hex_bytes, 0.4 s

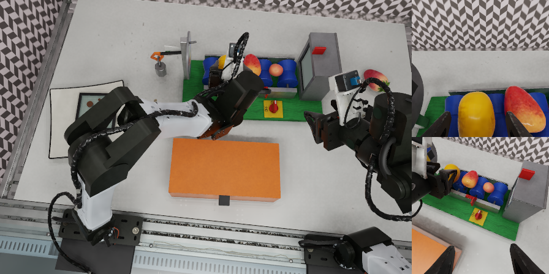R 256 578 268, -29 61 74, 93 0 37, 62. L 71 670 437, 5 34 94, 100 4 -6, 58. Camera 799, 1 94 33, 100 -1 0

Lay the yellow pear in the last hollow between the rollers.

80080080080080080053B8957804CB68C6F38E0603
